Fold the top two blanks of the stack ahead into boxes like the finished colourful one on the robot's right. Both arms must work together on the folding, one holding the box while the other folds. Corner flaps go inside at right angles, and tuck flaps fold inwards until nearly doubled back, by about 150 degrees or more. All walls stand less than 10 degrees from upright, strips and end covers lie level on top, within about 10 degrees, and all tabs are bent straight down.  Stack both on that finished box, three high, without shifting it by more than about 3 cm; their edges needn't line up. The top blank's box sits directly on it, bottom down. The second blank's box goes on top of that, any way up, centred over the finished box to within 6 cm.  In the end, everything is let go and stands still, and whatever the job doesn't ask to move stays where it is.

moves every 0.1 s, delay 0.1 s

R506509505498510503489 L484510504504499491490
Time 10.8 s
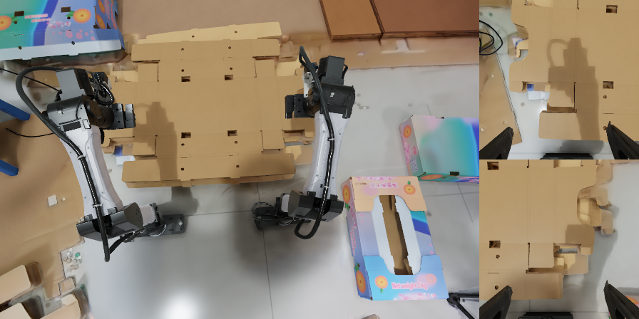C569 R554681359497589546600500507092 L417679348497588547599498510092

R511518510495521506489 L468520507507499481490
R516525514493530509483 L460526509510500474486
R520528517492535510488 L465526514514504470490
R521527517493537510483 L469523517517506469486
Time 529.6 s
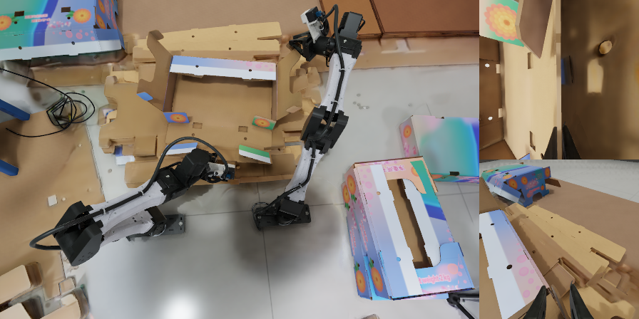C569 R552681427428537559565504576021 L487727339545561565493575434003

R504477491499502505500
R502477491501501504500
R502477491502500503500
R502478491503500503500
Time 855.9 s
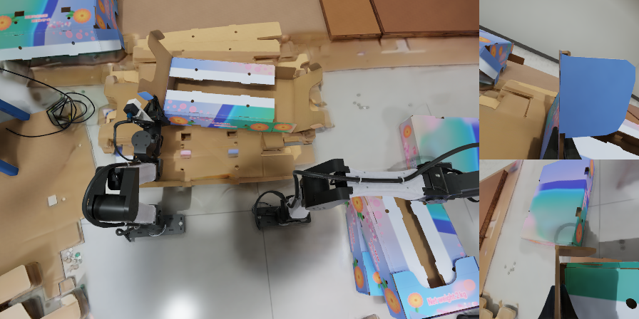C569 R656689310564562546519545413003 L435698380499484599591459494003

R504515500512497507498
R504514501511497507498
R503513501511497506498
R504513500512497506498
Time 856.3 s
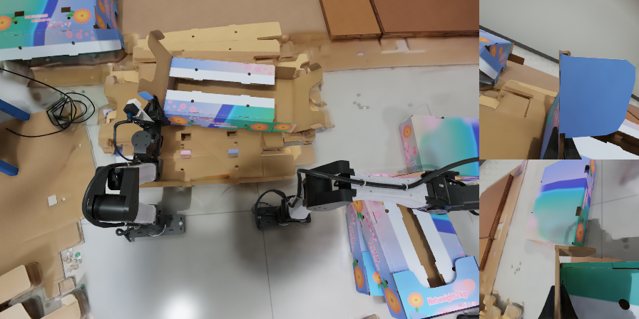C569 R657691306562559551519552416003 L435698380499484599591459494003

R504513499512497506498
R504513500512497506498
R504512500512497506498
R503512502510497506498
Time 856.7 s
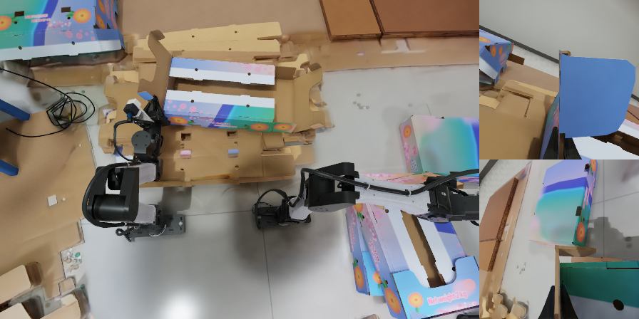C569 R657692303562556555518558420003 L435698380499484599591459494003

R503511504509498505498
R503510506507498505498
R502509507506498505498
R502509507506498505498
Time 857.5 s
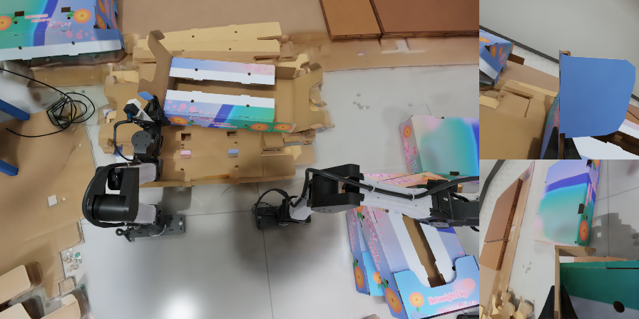C569 R658693303559554559517564425003 L435698380499484599591459494003

R500502503
R500501502
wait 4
R500502498503499501498
R501504496506499502498
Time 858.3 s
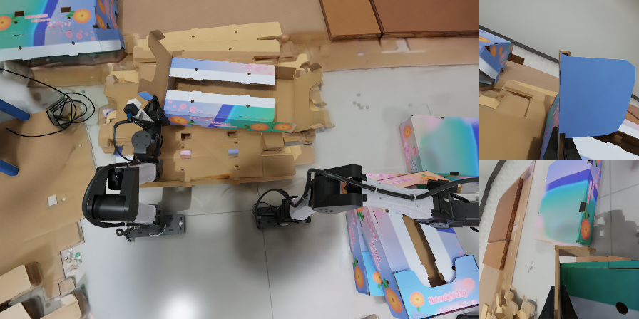C569 R658694304558554561516565426003 L435698380499484599591459494003

R501506496509499502498
R500506495511499502498
R500506495511499502498
R500506495511499502498
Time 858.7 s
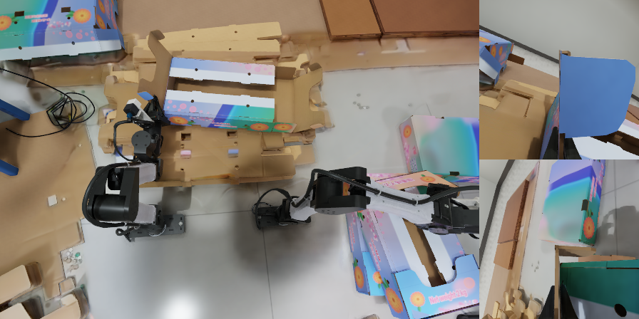C569 R659696302557550566515572433003 L435698380499484599591459494003

R501506495511499502498
R500506496511499502498
R500506496511499502498
R500506496511499502498
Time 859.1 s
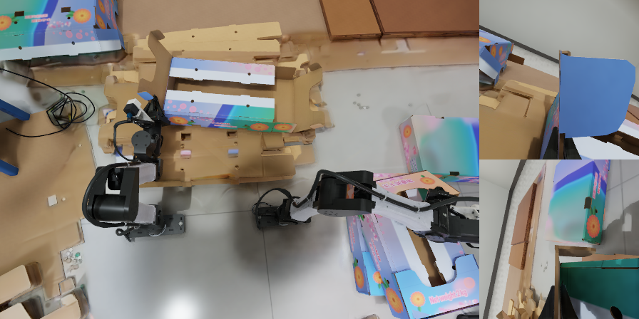C569 R659698301556543571513581442003 L435698380499484599591459494003

R500506496511499502498
R500506496511499502498
R500503498507499502498
R500500499504500501498
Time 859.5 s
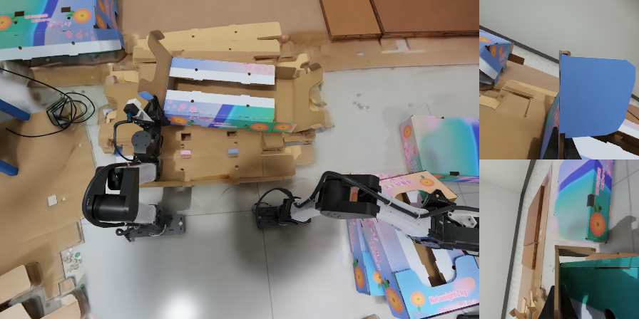C569 R660700299554535576510587452003 L435698380499484599591459494003

R500499500501500500516
R499499500501500500516
R499499500501500500512
hold
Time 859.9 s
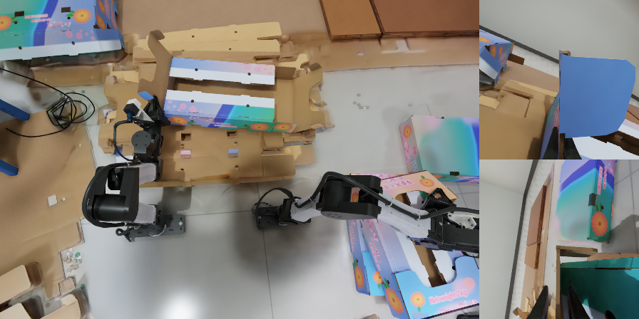C569 R660700299554534577511588454017 L435698380499484599591459494003

hold
hold
R494497491
R488493483
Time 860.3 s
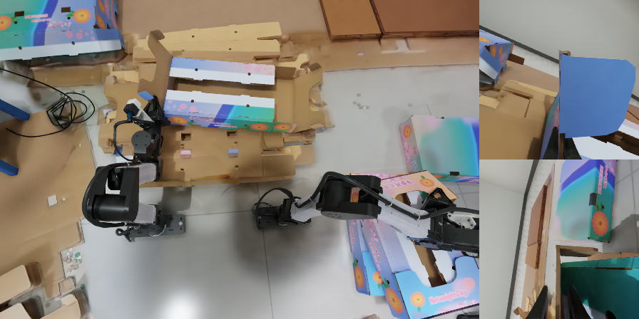C569 R659700299554534577510588454018 L435698380499484599591459494003

R484488477
R485481476497499495500
R487473476496498491500
R488470476495497488500
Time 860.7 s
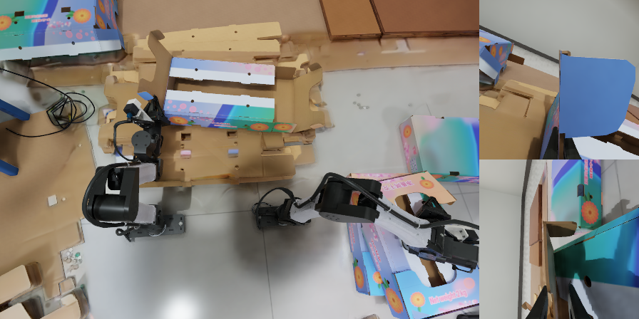C569 R653702292553536577500590457018 L435698380499484599591459494003

R493475485495497488500
R499481493495497489500
R499479502489497492495
R497474504482497494495
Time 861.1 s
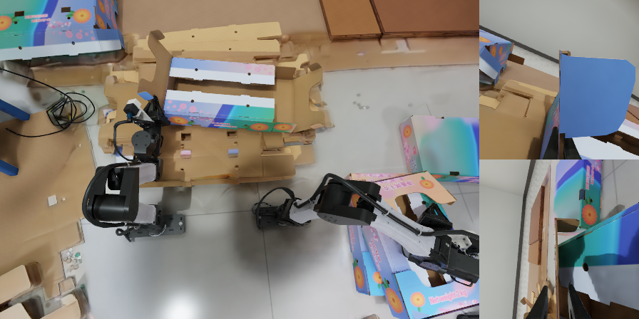C569 R650698287553535577505589456017 L435698380499484599591459494003

R497468504475498493493
R496466506471498491500
R491473513469498491500
R486480518468499492500
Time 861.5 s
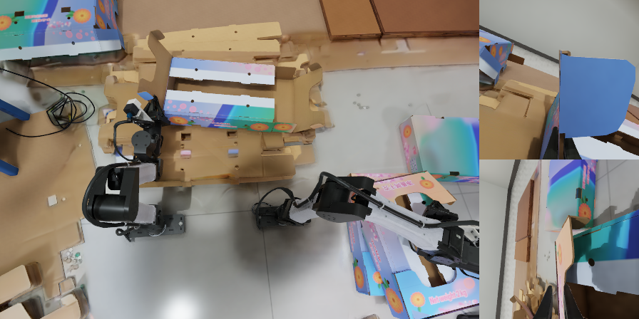C569 R649692289552548571507580440009 L435698380499484599591459494003

R483488522469500494500
R481493521470501496500
R481499519471502498500
R482502516471503499500
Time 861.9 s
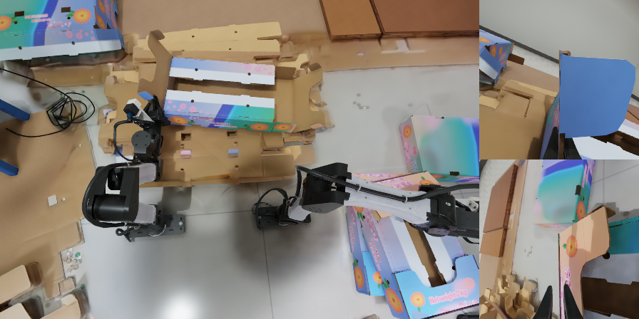C569 R644688299553563557515559421009 L435698380499484599591459494003

R482502515471504499491
R481501514471505499491
R486507503473506499500
R492514491476506498500
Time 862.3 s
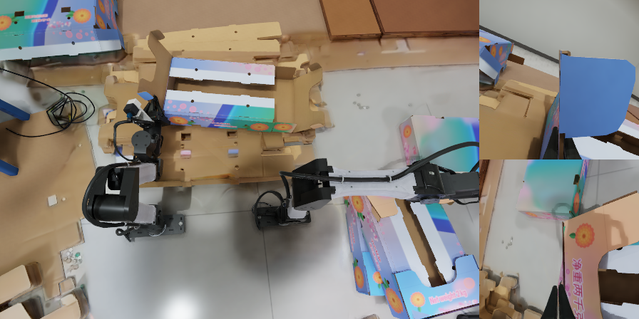C569 R639689308552575540518536409000 L435698380499484599591459494003

R497513485482507499500
R499510487484505498500
R499506490486503497500
R498507492486502497500
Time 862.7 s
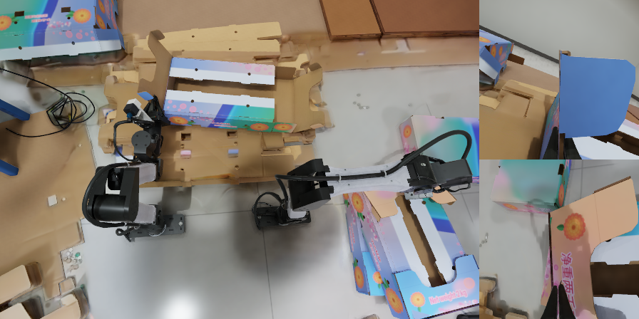C569 R637695307552582525514521403000 L435698380499484599591459494003

R498502492489501496500
R498499493490501496500
R498498493490501496500
R498499495490500496500
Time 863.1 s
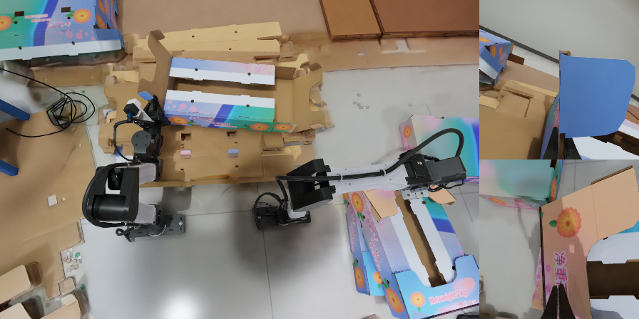C569 R637699306552583519514513402000 L435698380499484599591459494003

R498501494490500496500
R498500494490500496500
R497497495492500496500
R498493495493500496500
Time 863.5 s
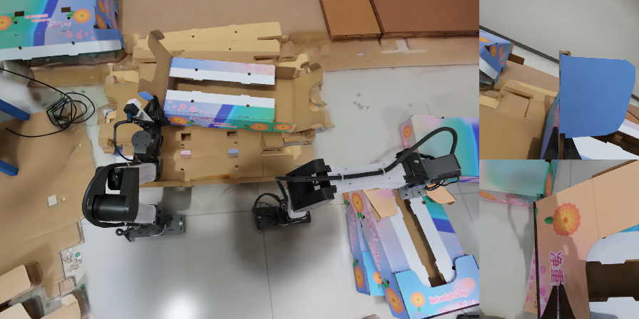C569 R637702306552584513514507401000 L435698380499484599591459494003

R498491496495500496500
R498491496496500496500
R498491497496500496500
R498491497497500496500
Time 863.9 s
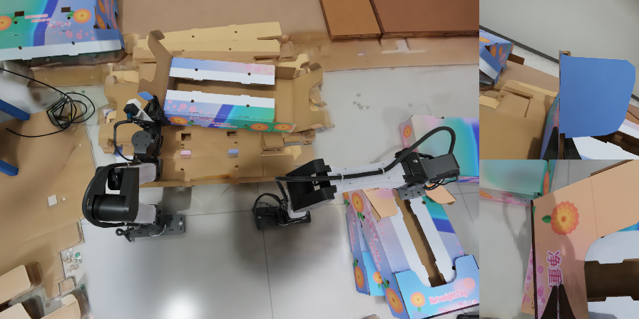C569 R637702305552585511514504401000 L435698380499484599591459494003

R499492498497500497500
R499496498
hold
hold
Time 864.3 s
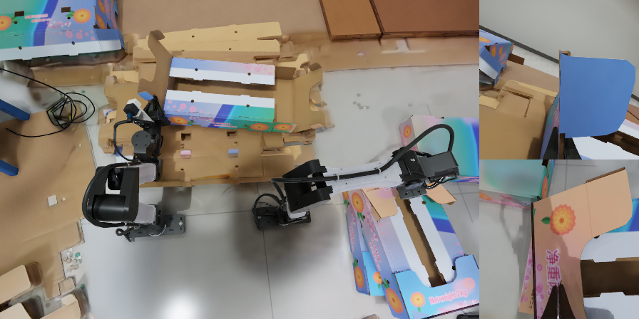C569 R637700305555583509514501401000 L435698380499484599591459494003

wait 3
R501504498
R501508496
R501510495
R500510495
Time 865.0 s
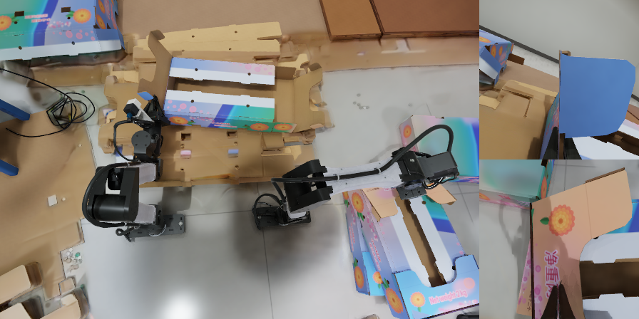C569 R637701304555583509515500401000 L435698380499484599591459494003

R501509494
R501508493501502500500
R501509494
R501509495
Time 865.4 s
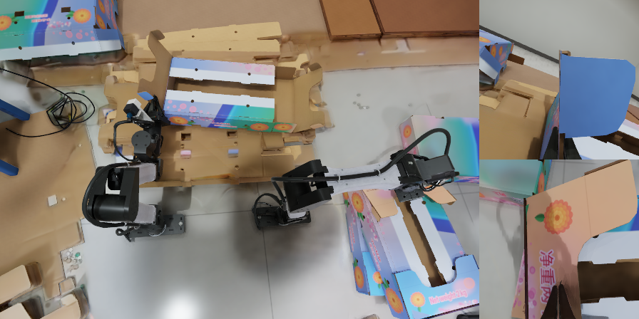C569 R637704303555583508515500401000 L435698380499484599591459494003

R501509495
R500509495
R500510496
R500510496501502501500
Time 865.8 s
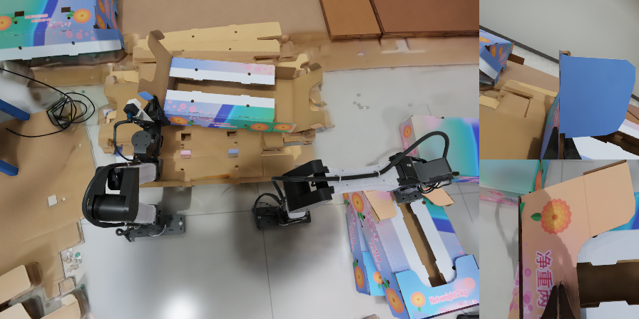C569 R638706302555583507514499401000 L435698380499484599591459494003

R499508497
R499505497
R500504497
R500503498
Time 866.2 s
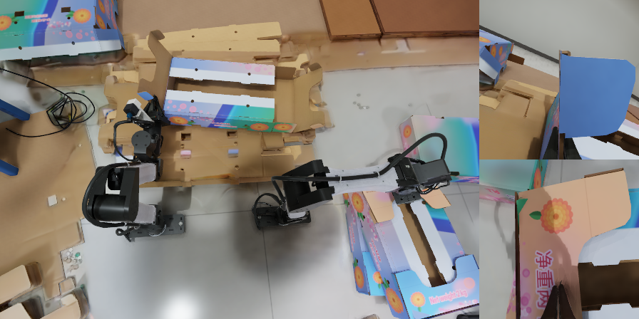C569 R638708302555583507514499401000 L435698380499484599591459494003

R500503498
R500503498
R500502498
R500502498
hold
